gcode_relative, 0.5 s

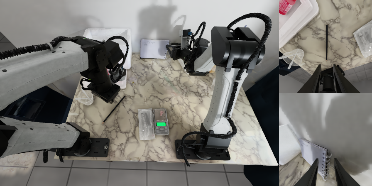R 527 -151 88, 79 60 -13, 57 -79 -20, 38. L 171 138 109, -1 1 -100, -53 -85 0, 30. Camera -83 1 573, 52 2 -85, 2 -100 -1

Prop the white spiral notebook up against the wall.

T1 G91 G1 X-56.2 Y-26.1 Z36.2 A-4.7 B5.5 C-3.0 S39.2
T2 G91 G1 X0.0 Y0.0 Z0.0 A0.0 B0.0 C0.0 S30.0
